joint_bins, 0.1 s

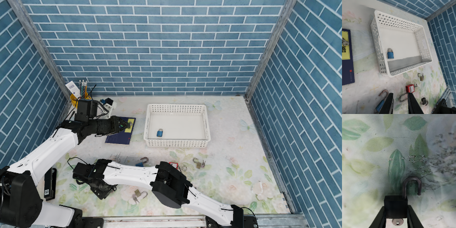R joints 75 147 131 -63 6 23, 152 211 25, 14 15 -98, 78 -63 1, 31. L joints -12 83 62 -24 34 -24, 358 133 209, 46 -66 -59, -23 -73 64, 21. Camera -130 -51 868, 64 -2 -77, -1 -100 1

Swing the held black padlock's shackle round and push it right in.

120 97 88 151 117 102 0 128 128 128 128 128 128 57
